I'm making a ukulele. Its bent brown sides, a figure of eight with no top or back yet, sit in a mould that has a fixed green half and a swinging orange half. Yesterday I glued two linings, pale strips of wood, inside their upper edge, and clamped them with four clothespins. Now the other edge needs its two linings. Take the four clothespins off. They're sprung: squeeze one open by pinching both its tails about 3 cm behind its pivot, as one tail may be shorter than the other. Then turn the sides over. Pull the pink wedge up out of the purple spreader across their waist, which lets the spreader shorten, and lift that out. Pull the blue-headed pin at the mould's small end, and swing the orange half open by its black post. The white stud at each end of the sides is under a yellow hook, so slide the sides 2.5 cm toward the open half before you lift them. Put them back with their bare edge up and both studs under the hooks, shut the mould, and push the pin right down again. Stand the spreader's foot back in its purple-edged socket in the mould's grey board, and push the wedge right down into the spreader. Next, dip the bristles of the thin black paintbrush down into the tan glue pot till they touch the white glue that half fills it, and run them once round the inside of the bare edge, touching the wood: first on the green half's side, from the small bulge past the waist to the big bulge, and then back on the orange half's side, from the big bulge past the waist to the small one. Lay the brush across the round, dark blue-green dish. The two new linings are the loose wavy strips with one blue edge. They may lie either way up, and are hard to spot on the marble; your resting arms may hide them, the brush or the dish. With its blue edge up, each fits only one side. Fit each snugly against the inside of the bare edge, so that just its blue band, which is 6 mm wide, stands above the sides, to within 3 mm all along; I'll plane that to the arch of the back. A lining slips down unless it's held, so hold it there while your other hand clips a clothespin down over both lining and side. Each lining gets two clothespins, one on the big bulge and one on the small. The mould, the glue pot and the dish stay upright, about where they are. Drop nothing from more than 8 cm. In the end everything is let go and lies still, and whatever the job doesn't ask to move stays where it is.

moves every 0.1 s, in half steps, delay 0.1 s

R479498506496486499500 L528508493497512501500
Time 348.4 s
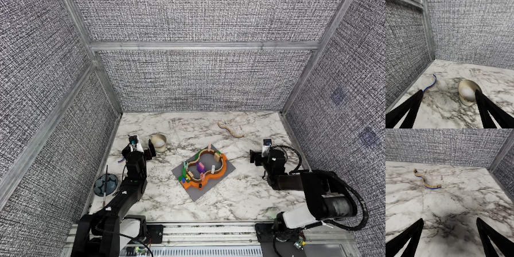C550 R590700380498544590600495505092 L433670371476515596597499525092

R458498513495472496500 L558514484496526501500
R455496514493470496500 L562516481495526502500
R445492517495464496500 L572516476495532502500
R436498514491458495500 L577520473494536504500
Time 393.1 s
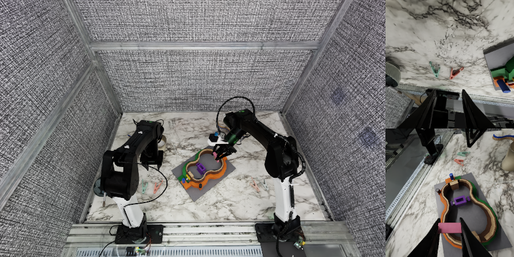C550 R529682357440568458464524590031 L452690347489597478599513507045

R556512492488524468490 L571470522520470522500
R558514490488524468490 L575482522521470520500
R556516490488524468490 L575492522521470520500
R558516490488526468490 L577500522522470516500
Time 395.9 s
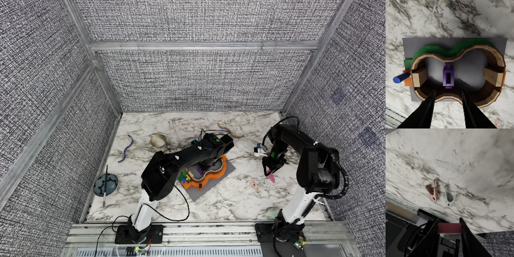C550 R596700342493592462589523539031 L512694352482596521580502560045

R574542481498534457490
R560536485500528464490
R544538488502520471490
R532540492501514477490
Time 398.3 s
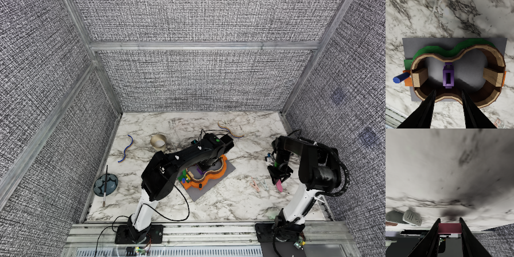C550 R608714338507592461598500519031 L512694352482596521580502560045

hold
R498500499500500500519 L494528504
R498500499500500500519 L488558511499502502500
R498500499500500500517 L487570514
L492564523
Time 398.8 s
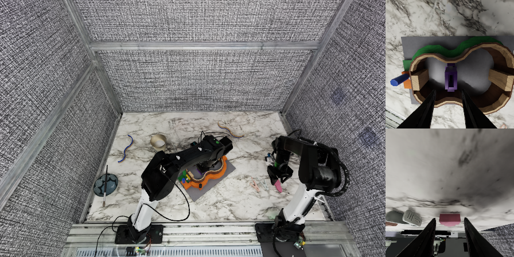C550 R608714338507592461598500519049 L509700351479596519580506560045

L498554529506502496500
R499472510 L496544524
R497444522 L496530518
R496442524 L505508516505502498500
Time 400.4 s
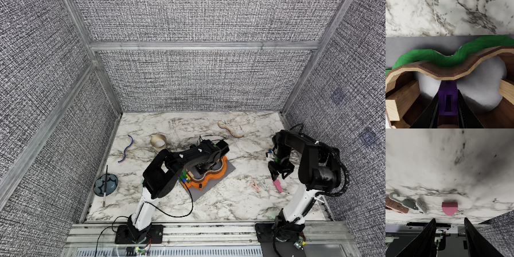C550 R608707341507592460598500518049 L509707354482596521581503559026

L497484501
L497468501500498500490
L508456509
L518442517
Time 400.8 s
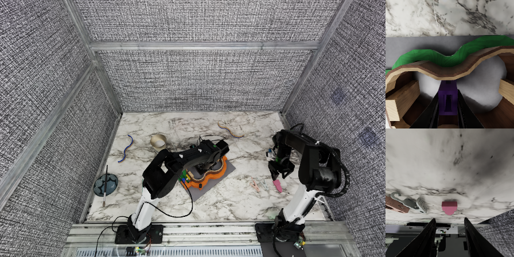C550 R608707341507592461598500518049 L509707355481596521581503559026

L535440529501500498490
L545454535
L538450526
L526436515495500502490
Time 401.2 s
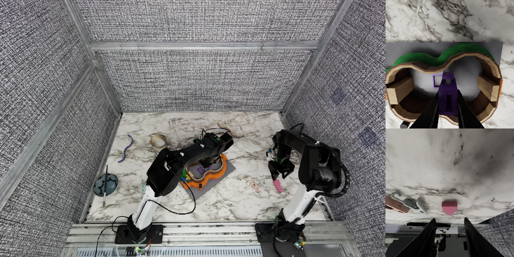C550 R608707341507592461598500518049 L516699361484596524581499559026

L509414510496502501490
L497400508498504499490
L489414502
L464444513492510504490
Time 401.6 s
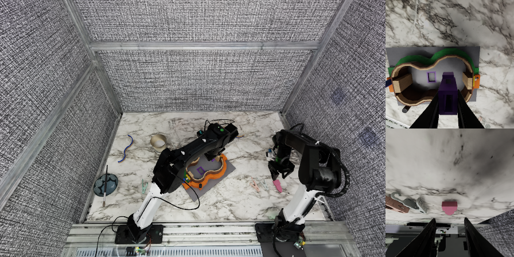C550 R608707341507592461598500518049 L519686366486596526581496558026

L443470525487518506490
L429484535487522508490
L432492544490526503490
L443500544494530500490
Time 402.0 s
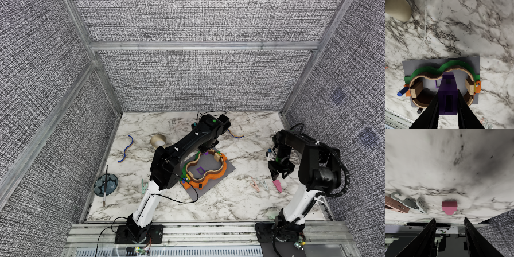C550 R608707341507592461598500518049 L507684373482596523584503554026

L453506543496532494490
L478488533501528490490
L483484538507526486490
L483486543510526484490
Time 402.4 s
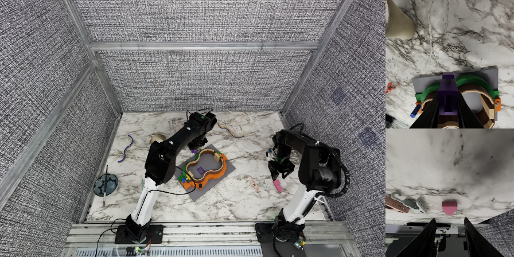C550 R608707341507592461598500518049 L497692379480596518589510544026

L474494546510528484490
L483484543512522485490
L485492544514522484490
L496496541516522484490
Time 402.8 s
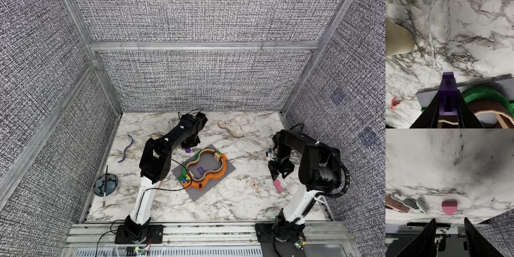C550 R608707341507592461598500518049 L488699384482597518593511536026

L497502539514520484490
L501496540516518484490
L509480537516514484490
L515480530516512484490
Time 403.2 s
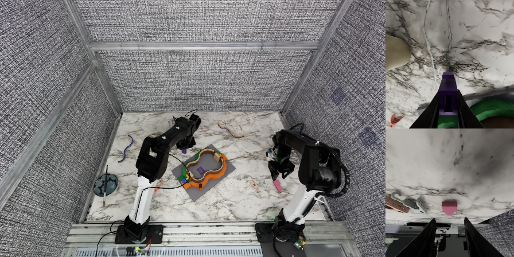C550 R608707341507592461598500518049 L483706387484597519595510529026

L523478525513510486490
L524482521513508486490
L523478520512504485490
L521478520511504487490
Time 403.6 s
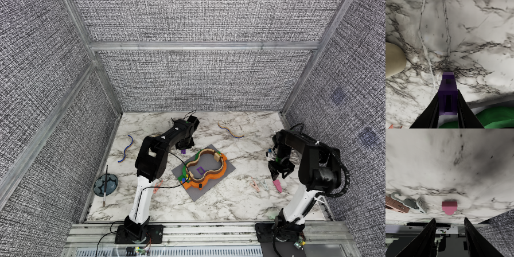C550 R608707341507592461598500518049 L483709388485596522596509526026

L519482517509502486490
L521486513508502488490
L520492509506502487490
L520496509506502489490
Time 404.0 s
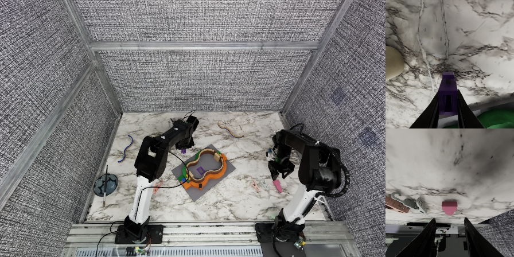C550 R608707341507592461598500518049 L483709389486596524596507526026

L519494506504502489490
L519494506503502491490
L518494504501502490490
L518494504501502490490
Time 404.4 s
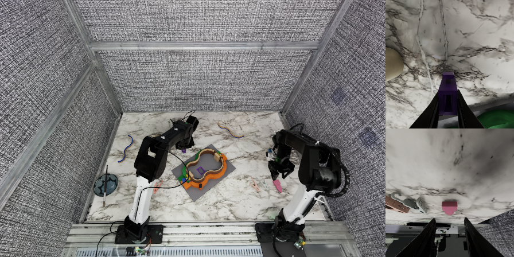C550 R608707341507592461598500518049 L483709390487596525596506526026

L518494504501502490490
L518494504501502490490
L518494504501502490490
L516496501501502492490
L513494500500502494490
L509494499
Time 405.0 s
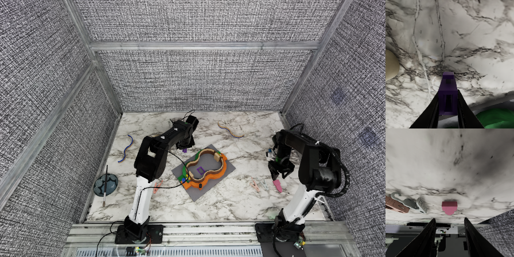C550 R608707341507592461598500518049 L485709390490596526596503526026

L505494498
L503494499
L503496499
L501494498
L501494498
L501496498
L500496500
L498496499
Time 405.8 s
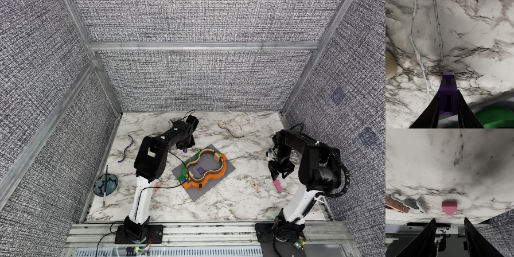C550 R608707341507592461598500518049 L485709390491596526597502526026

L498496499
L498496499
L498496499
L498496499502500501521
L500496500502500501521
L500496500502500501518
hold
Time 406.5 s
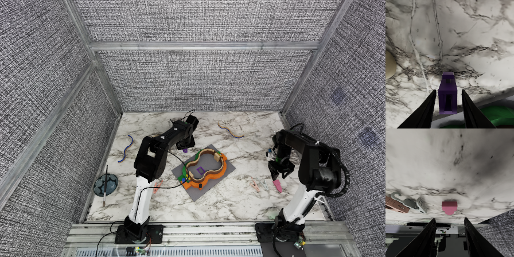C550 R608707341507592461598500518049 L486709390492596526597501526045

L496500501
L496502501
L500470494
L502438488
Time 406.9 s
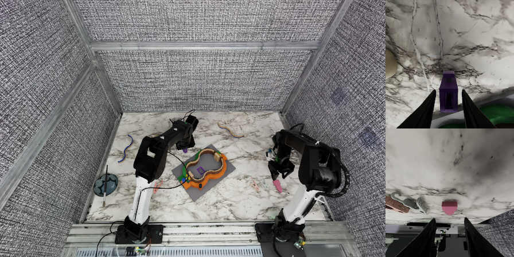C550 R608707341507592461598500518049 L485708389492596525597502526045

L503440491
L505452498
L500474487498512495500
L492490474488526492500
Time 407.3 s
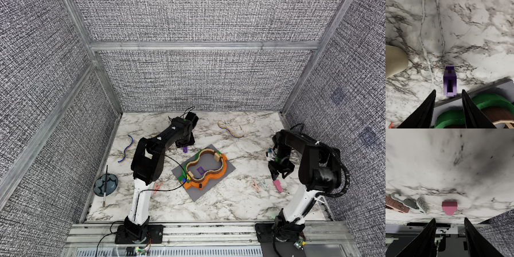C550 R608707341507592461598500518049 L485700388493596526597501525045

L490494463486538485500
L489494458486546480500
L489494458489548477500
L496494463492552474500
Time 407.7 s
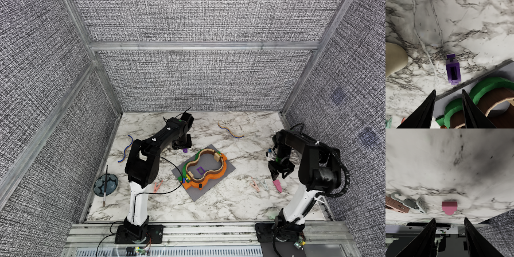C550 R608707341507592461598500518049 L482699381504598519600495507045

L502494463497552472500
L504494463500554468500
L506492464505552468500
L507488467508552465500
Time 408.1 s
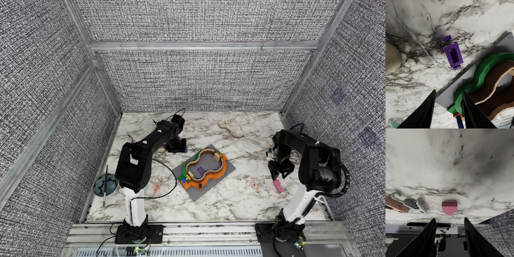C550 R608707341507592461598500518049 L480699374520597513597483484045

L509486467512552464500
L511486468515552463500
L511486468519550462500
L512486466521550463500
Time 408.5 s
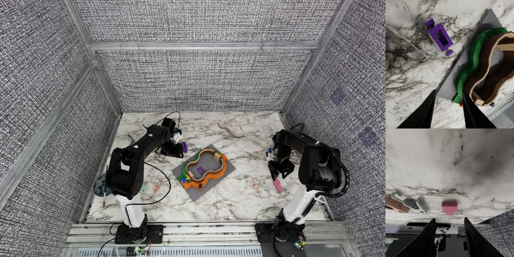C550 R608707341507592461598500518049 L478697367537592510587469462045

L514484467526548462500
L513484468528546461500
L513482468531546460493
L513482468533544460493
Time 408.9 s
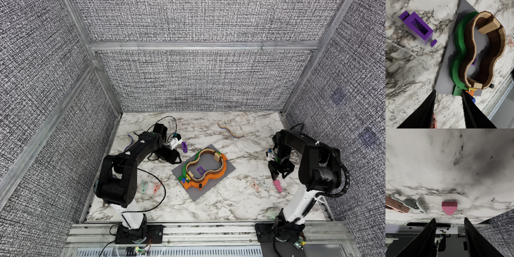C550 R608707341507592461598500518049 L477697360552585510572462443043

L513482468536542462495
L514484467539540461500
L514484467541538461500
L513484468543536460500
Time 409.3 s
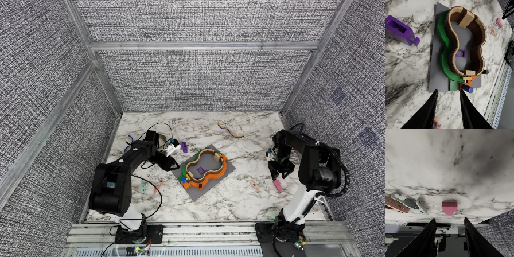C550 R608707341507592461598500518049 L477696353566574511555462426038

L512484470545536461500
L512484470547534461500
L510488470549532462500
L511490468551530463500
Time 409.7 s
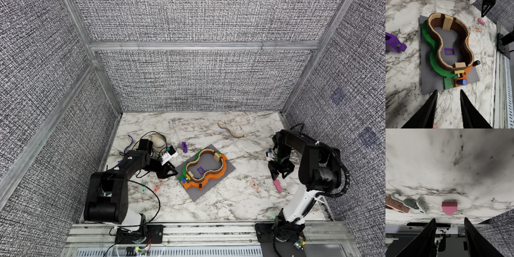C550 R608707341507592461598500518049 L477697346578562513539470413038

L511492468553526463500
L510494472550522464500
L510490482542518470500
L509490492536514474500
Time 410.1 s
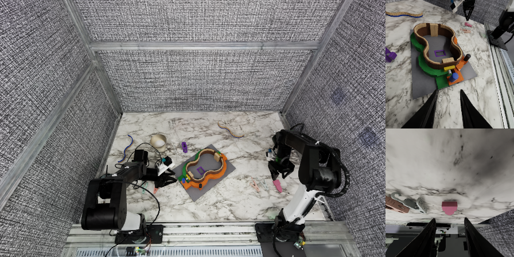C550 R608707341507592461598500518049 L477699340586549516527483405038

L510492497531512477500
L506496496526510479500
L506500494522508480500
L504502493519508481500
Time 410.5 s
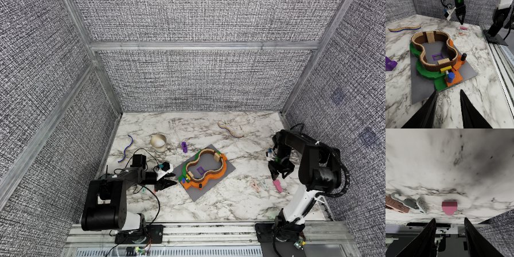C550 R608707341507592461598500518049 L477699339589542518522495403038

L505506491515506482500
L504504493512506483500
L506500496510506484500
L504496499505504487500
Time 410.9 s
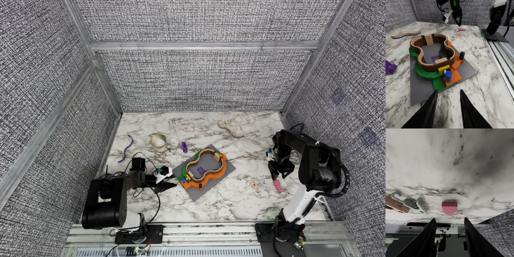C550 R608707341507592461598500518049 L477701337591538519520501402038

L504494499502504488500
L503496499500502487500
L503496497498502489500
L505496498496502488500
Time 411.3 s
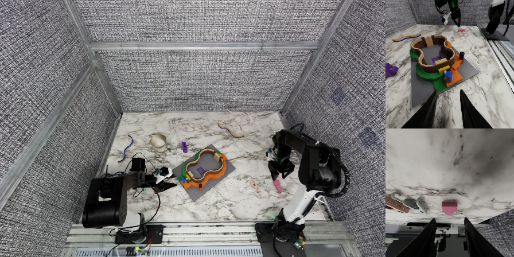C550 R608707341507592461598500518049 L477701338591536519520503402038

L505496498497502490500
L503496499498500493500
hold
hold
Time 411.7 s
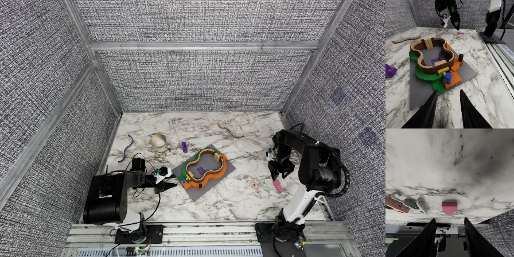C550 R608707341507592461598500518049 L478700337593532519519502402038

hold
hold
hold
L509506503
L519508506
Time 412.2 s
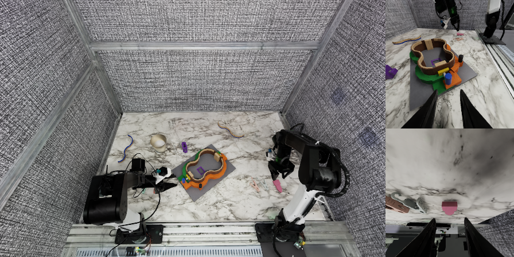C550 R608707341507592461598500518049 L478700337593532519519501402038

L528510510
L531510515
L531512521
L530512525504496506500
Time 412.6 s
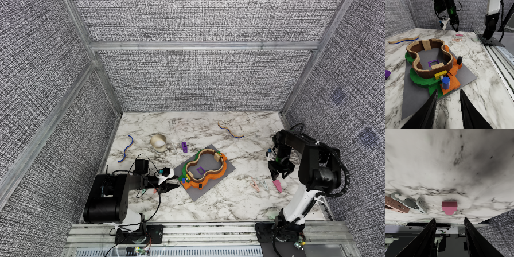C550 R608707341507592461598500518049 L482702337594531517518499402038

L533514526506496506500
L535512529507494504500
L523508527507494504500
L511502525509492505500
